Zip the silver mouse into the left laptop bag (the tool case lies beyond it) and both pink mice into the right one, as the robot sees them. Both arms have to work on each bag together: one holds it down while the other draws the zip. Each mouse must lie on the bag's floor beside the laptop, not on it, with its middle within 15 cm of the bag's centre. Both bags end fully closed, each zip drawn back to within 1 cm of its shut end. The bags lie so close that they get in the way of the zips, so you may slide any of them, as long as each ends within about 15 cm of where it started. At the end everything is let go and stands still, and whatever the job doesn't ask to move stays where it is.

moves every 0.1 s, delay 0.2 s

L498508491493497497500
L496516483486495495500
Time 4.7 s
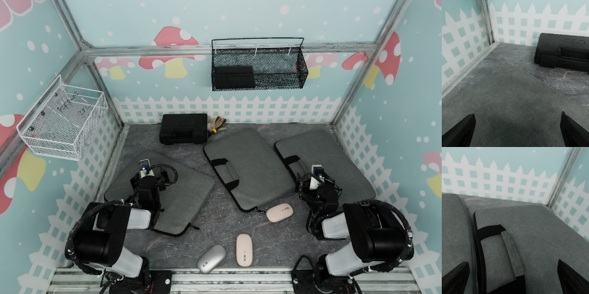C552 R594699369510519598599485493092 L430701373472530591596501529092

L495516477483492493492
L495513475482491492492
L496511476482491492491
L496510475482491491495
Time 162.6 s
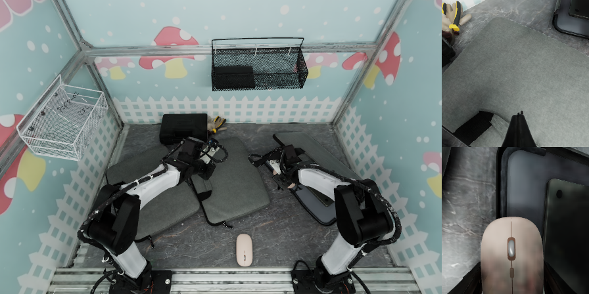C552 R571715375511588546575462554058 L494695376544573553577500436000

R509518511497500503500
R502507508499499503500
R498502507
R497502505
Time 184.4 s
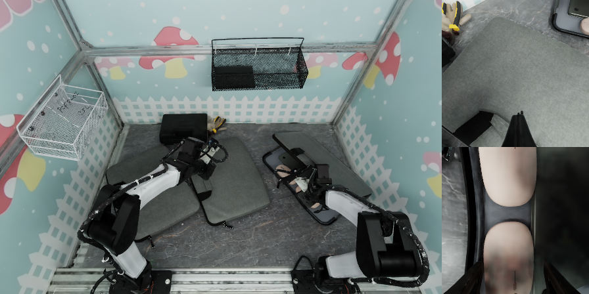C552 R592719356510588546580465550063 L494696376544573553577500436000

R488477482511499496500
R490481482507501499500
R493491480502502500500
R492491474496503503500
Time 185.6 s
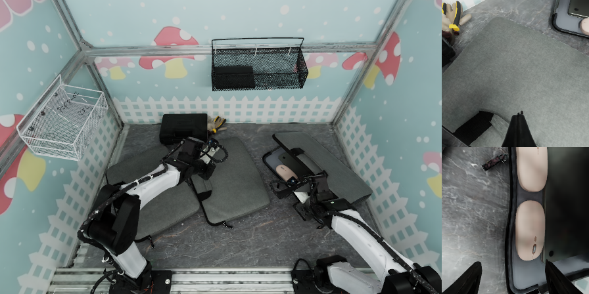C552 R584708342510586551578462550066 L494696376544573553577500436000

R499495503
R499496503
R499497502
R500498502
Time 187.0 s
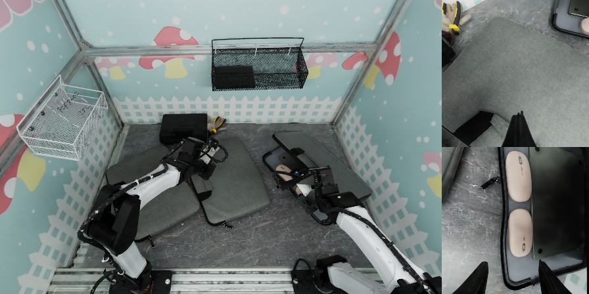C552 R583695343507584554581464546047 L494696376544573553577500436000

R503479485491505504500
R508481491491506506482
R514482496491507508482
R517476502493508509490
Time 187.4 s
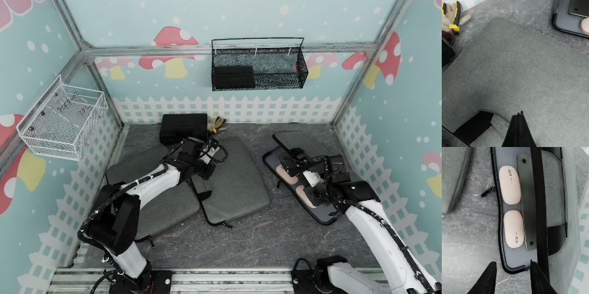C552 R584681343505585552585469542029 L494696376544573553577500436000

R522485507494507510493
R527499510493506509493
R532510512492506509500
R522511510493503508500
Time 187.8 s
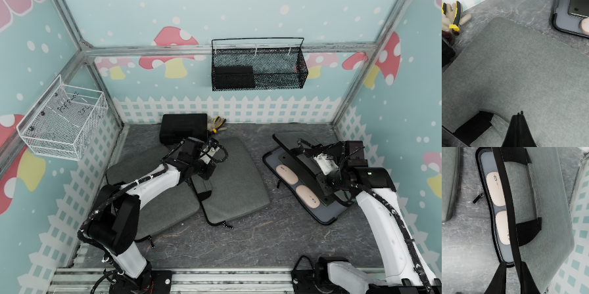C552 R592672346504586550592477532010 L494696376544573553577500436000

R521511511495504508492
R523513513496506509492
R527516514496508509500
R515528509497511509500
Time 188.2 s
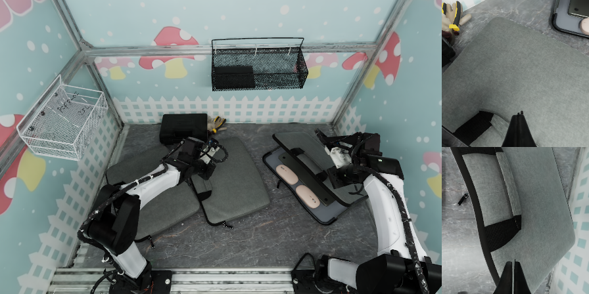C552 R602674350503589545596486523000 L494696376544573553577500436000

R500536503499513508500
R492541498500514508500
R489545499502516508500
R490543505506517506500
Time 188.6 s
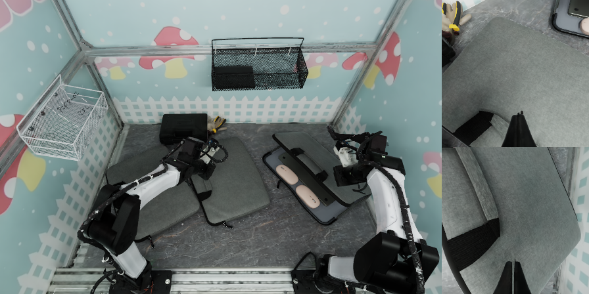C552 R608682352502591541599493511000 L494696376544573553577500436000

R493534507507515504500
R494535504505511502500
R495536502504507500500
R493537498502503500500
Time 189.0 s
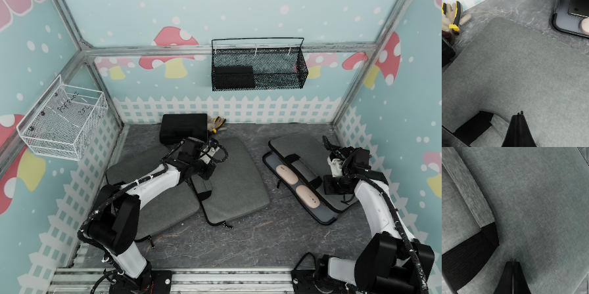C552 R604695351501591542600499499000 L494696376544573553577500436000

R493541495
R495542494500501500500
R497533495
R497530494497501500500
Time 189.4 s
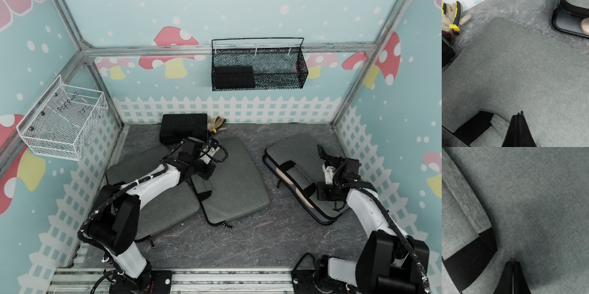C552 R602707350502590544600501494000 L494696376544573553577500436000

R498529493496500500500
R497530486493500501500 L515501505501504498500
R496529479490501501500 L529502510503509496500
R496525476489501501500 L542503515504513494500
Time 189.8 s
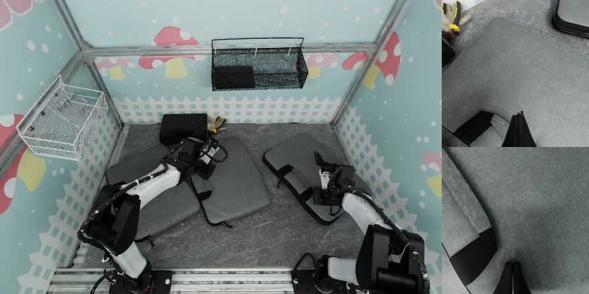C552 R601714350502590544600501494000 L494696376544573553577500436000

R496523476489501501500 L539499513505513494500
R496519478489501501500 L542496512505514493500
R497514479490502501500 L545494513506515493500
R497510480490503501500 L551496516506517492500
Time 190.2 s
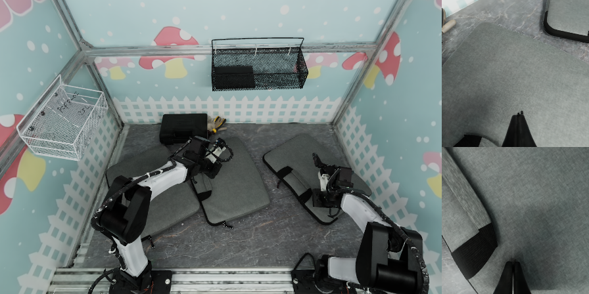C552 R601716349501591542600501494000 L502699379551571549571497430000

R497510481490502501500 L540498510505514494500
R495496490494506500514 L539500508504514494500
R492484498497509500507 L541500510505514494500
R491472507501513499500 L548500514505515493500
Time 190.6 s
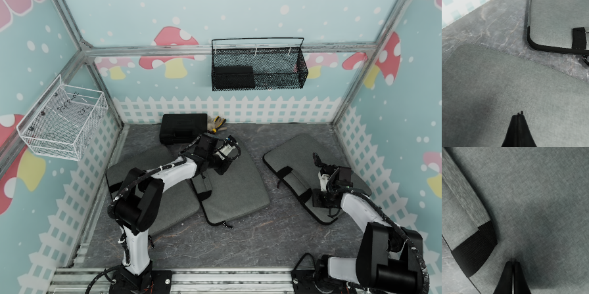C552 R600716348502592540600502492001 L514700384560567544562496422000

R496476507502511499500 L538501508504513495500
R487488506502510499510 L537501507504512495500
R477501505500509498510 L538501509504513495500
R465504509501508498506 L544501513505514494500
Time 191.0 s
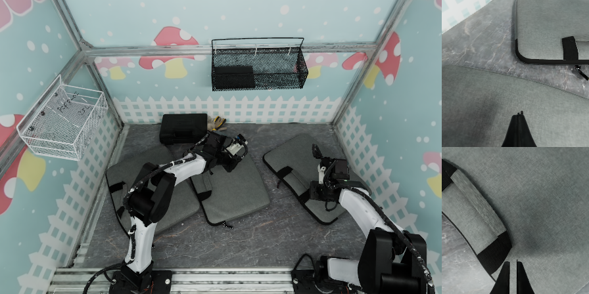C552 R597708352505590544599502484006 L524702388567563539553495415000

R475503510502508498500 L537504508504512495500
R478501514503510498511 L535506504502512496500
R476500516504510497511 L535504505502512496500
R470500519505509497506 L538503508503513495500
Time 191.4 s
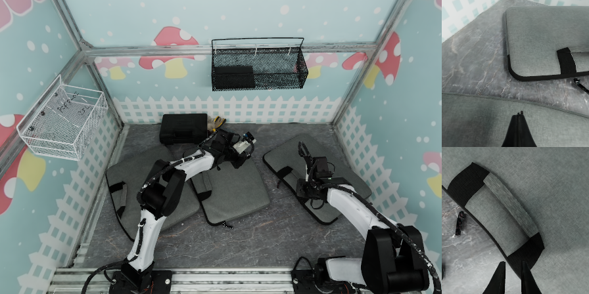C552 R586708354506590544599502483014 L534702393573559535545496411000

R475502515504507498500 L531507503501511497500
R482502513504509498511 L525510499500510498500
R487501512503508497511 L521510497499509499500
R486501511503507497506 L519507497500508499500
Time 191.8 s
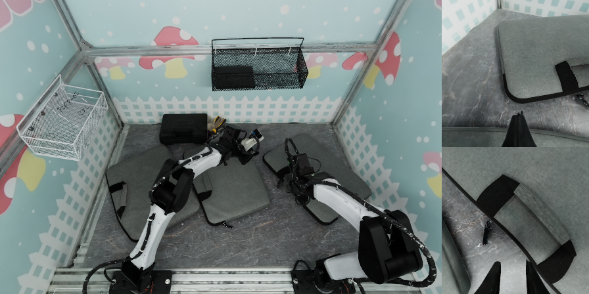C552 R575707359508588547598502480024 L543702397579553531537498407000

R488502509503506497500 L517507497500507499500
R493502507502506497500 L515507495499506499500
R495503505501505497500 L513508495499506500500
R497503505501504497500 L512508495499505500500
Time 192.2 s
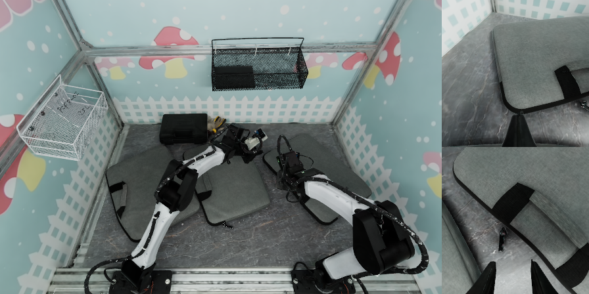C552 R568707363511586550597502475035 L548703399581551527532499405000

R497504504501504496500 L511508495499505500500
R497504503501503496500 L511508495499505500500
R496504504501503496500 L511508495499505500500
R498503503501503497500 L510508495499505500500
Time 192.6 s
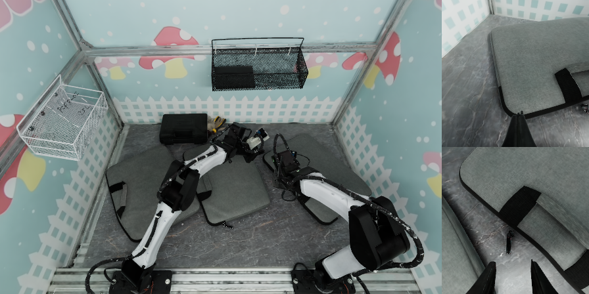C552 R566707364512585551596503473035 L550703400582551526530499405000

R501503503500503497500 L509508493499504500500
R503504501500502497500 L508508493499504500500
R504504500499502497500 L507508493499503500500
R505505499499502496500 L506508493499503500500
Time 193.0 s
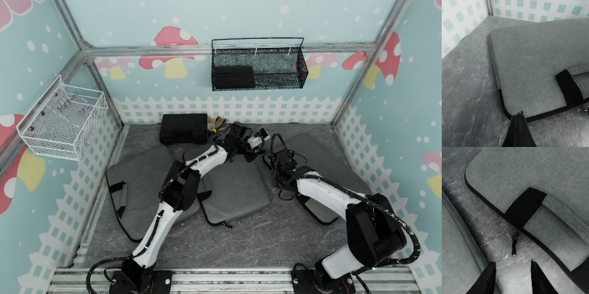C552 R564706365513585551596503472035 L551703400583550525529499404000

R504505499499502496500 L506508493499503500500
R504505499499501497500 L505508494499503500500
R502503499 L504506496
R502501499 L502503499
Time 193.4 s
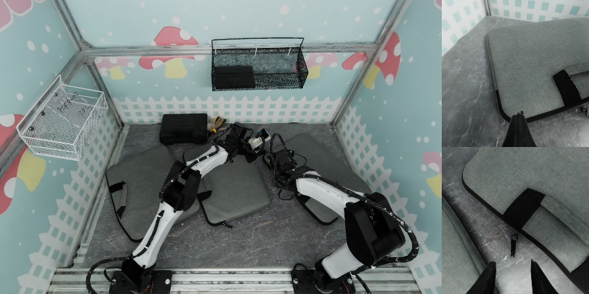C552 R564707366515585551596501470035 L552704399583550523528499404000

hold
L500495501
L500495501
L499496501
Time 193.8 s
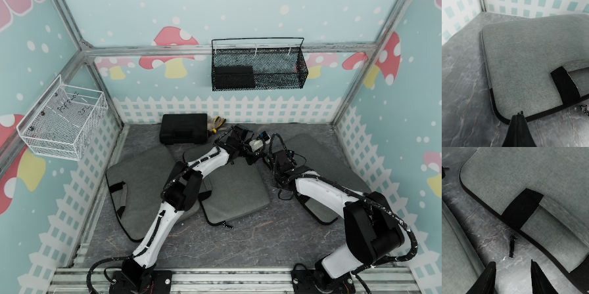C552 R565707366516584551595500470035 L553707398583551521526498404000

R501501499 L499496501
R500501499 L500496501
R501501499 L500496501
L499497501
L499498501
L499498501
L499498501
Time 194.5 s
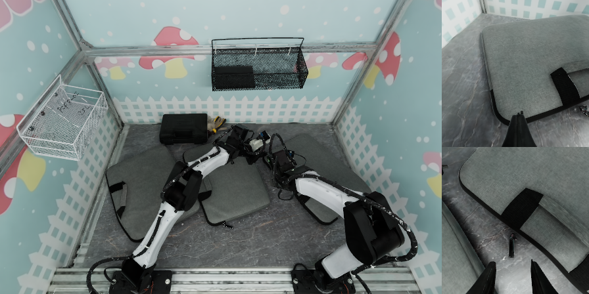C552 R565707366516585551595500470035 L553706398583551521526498403000

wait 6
L507508502
L515518505500499500500
L519528506
L520544503497499502500
R497515498501504500500 L514548499496499503500
R494528496501507501500 L508541500496498503500
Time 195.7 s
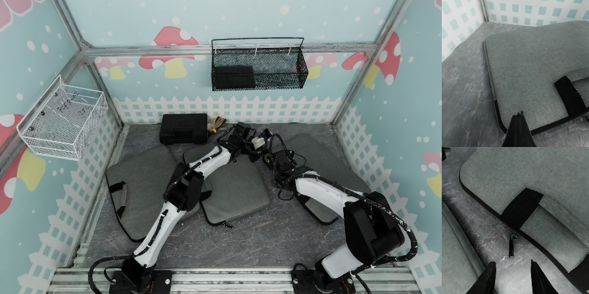C552 R565707366516585551595500470035 L557706401585548522525501403000

R495531497502508501500 L502528501497497502500
R497527501502507501500 L498525501497496503500
R499517507505506501500 L496531499495496505500
R500513509505504501500 L494537497493496506500
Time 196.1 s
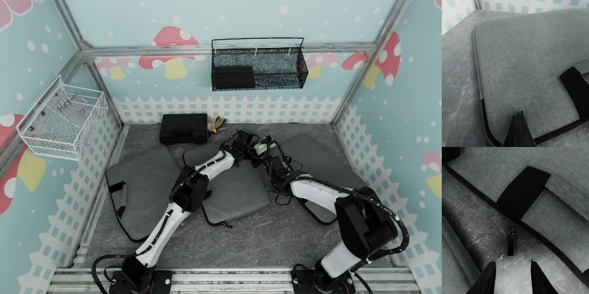C552 R564716363518586547595498468035 L559714400584550520524499403000

R500510507504503500500 L494538496493496506500
R501507507503503500500 L493543495492496507500
R501504507503503500500 L492546494491496508500
R502503507503503500500 L492549493490496509500
